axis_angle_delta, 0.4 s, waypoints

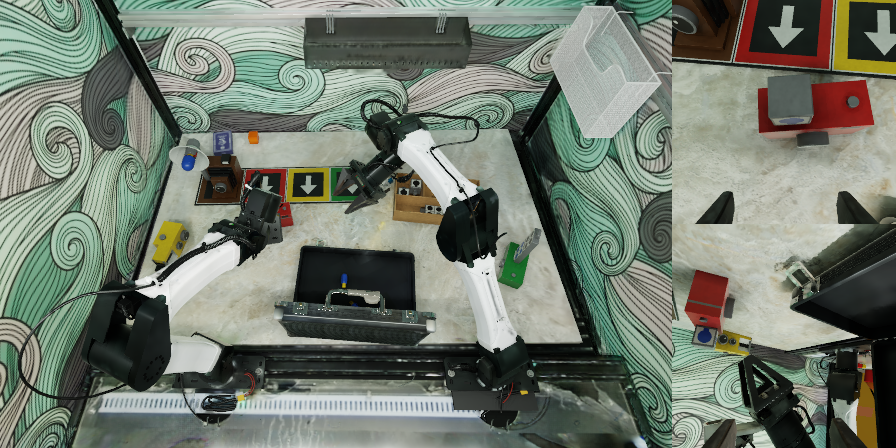R 369 25 162, -31 70 -64, -86 -49 -12, 51. L 329 233 110, 62 15 -77, 14 -99 -8, 57. Camera -136 26 888, 52 2 -85, 1 -100 -2

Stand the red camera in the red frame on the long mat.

right position: 0.0 0.0 0.0; rotation: -0.07 0.88 -0.47 0.1; gripper: 5.2
left position: -1.2 -3.1 -5.4; rotation: 0.02 -1.00 0.07 25.5; gripper: 5.8
